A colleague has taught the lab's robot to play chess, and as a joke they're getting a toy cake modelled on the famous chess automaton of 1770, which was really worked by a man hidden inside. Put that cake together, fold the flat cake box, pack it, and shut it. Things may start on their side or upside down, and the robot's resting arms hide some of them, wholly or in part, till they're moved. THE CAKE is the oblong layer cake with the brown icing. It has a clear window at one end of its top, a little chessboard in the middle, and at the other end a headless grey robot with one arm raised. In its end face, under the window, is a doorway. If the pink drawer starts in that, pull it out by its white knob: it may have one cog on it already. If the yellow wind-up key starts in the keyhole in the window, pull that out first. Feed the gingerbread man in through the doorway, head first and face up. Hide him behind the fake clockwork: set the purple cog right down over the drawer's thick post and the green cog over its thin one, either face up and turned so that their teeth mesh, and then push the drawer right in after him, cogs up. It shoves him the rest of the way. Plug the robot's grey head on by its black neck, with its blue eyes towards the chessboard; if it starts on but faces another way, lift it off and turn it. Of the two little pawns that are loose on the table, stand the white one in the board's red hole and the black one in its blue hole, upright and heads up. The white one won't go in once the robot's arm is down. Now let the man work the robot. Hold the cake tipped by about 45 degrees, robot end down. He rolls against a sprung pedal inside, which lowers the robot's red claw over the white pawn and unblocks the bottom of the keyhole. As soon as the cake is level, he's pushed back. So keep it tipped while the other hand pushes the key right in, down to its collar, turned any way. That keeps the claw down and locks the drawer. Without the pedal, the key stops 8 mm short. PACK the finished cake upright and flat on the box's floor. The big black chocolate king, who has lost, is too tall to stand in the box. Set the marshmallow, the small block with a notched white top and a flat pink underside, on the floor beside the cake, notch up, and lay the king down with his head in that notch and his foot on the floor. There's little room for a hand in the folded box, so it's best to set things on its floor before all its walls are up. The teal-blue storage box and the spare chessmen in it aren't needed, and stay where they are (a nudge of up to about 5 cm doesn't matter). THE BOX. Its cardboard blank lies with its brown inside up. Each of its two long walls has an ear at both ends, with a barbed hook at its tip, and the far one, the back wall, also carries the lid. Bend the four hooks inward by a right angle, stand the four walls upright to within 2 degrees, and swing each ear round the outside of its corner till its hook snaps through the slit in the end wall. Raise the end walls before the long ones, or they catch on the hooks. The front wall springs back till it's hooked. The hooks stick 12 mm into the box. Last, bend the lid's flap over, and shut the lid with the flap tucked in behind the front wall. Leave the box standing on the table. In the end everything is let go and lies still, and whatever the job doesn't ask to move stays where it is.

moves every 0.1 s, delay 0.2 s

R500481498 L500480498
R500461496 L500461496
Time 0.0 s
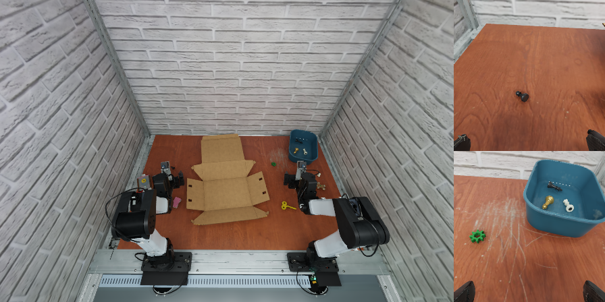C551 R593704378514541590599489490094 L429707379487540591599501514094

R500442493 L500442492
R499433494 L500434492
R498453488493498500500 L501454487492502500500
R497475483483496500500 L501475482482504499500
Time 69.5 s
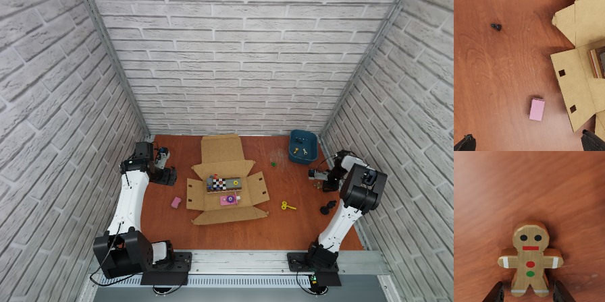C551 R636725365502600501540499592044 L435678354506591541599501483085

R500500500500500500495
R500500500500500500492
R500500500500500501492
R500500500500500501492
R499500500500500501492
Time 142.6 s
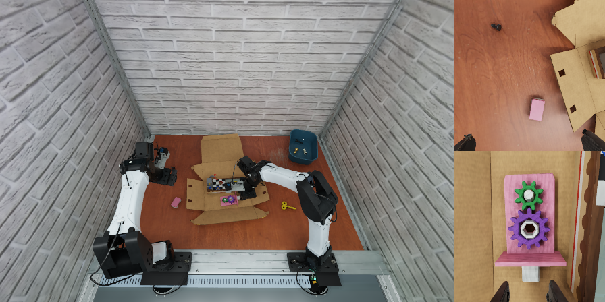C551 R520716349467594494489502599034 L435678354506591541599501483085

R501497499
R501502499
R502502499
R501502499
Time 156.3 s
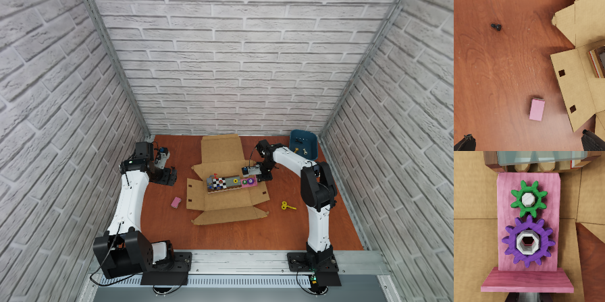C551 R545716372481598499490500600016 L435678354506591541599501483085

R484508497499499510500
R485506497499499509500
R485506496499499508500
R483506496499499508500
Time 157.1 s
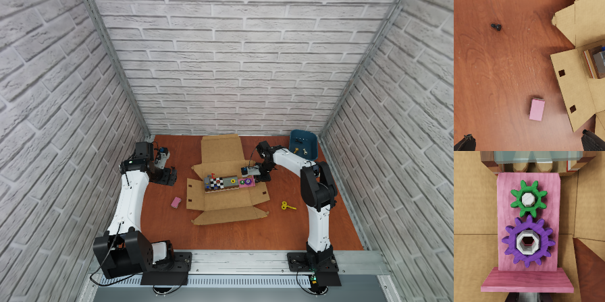C551 R541718372473596499490498600016 L435678354506591541599501483085

R479507494498500506500
R480507494498500505500
R479507493498500505500
R478507493498500505500
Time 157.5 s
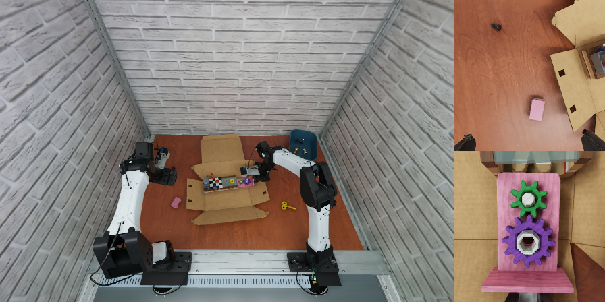C551 R540717373471596499490498599016 L435678354506591541599501483085

R476507493498499505500
R478507493498499505500
R480507492497499504500
R482506493497500503500
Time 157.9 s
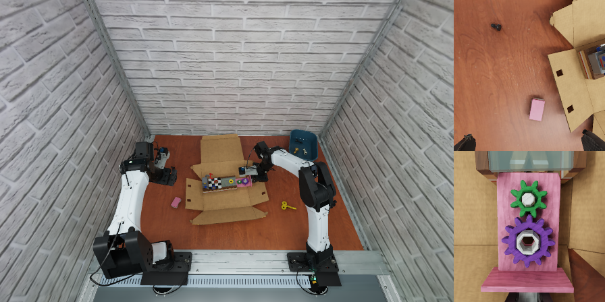C551 R537718373469595500490497599016 L435678354506591541599501483085

R483506493497500502500
R484505493498500502500
R484504494
R484504494
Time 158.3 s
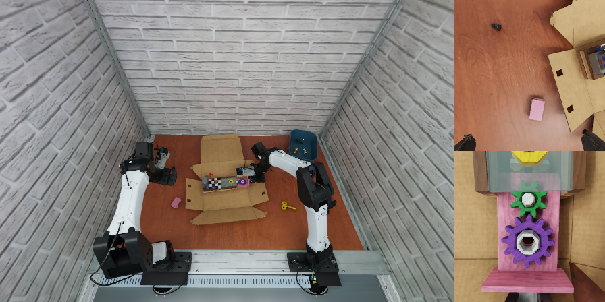C551 R534719372468595499490497599016 L435678354506591541599501483085

R483504494
R485504495
R485504495
R484504495
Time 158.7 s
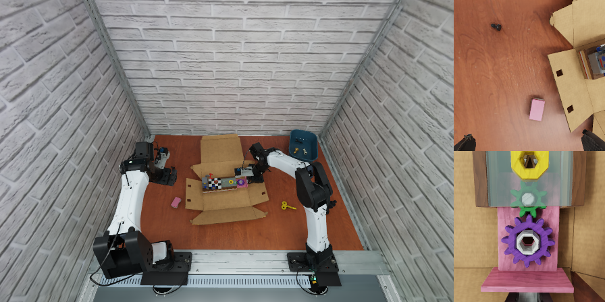C551 R531719371467595499490497600016 L435678354506591541599501483085

R483504495
R485504496
R486504496
R486504496
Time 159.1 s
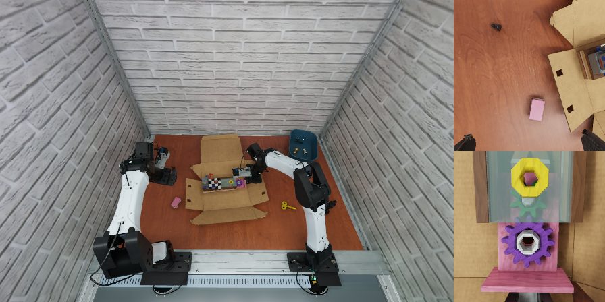C551 R529719371467594499490497599016 L435678354506591541599501483085

R484504496
R486504496
R490504496
R493504497
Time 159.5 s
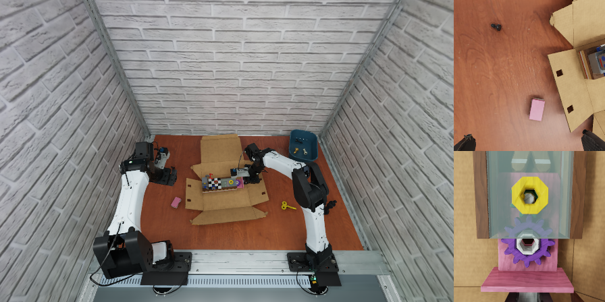C551 R526719371467594499490498599016 L435678354506591541599501483085

R494504497
R494504497
R494504497
R494504497
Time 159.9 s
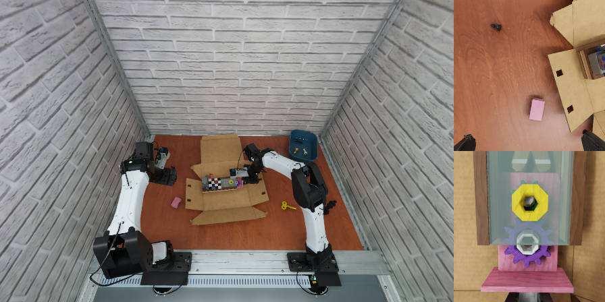C551 R526719371467594499490498599016 L435678354506591541599501483085

R494504497
R495503497
R496502498
R498501498
R499501498
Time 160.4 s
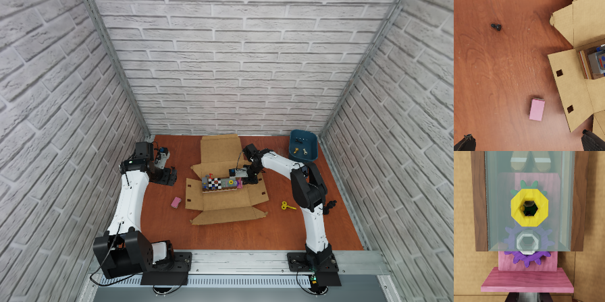C551 R525719370467594499490498600016 L435678354506591541599501483085

R499501499
R499501498
R498501498
R499501498
R499501498
R499501498
R499501498
R499501499
R499501499
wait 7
R497500499
R494500499
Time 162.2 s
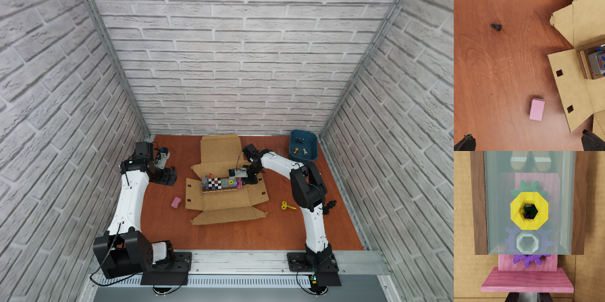C551 R524720370466594498490498600016 L435678354506591541599501483085

R492500500
R492500500
R496500501
hold
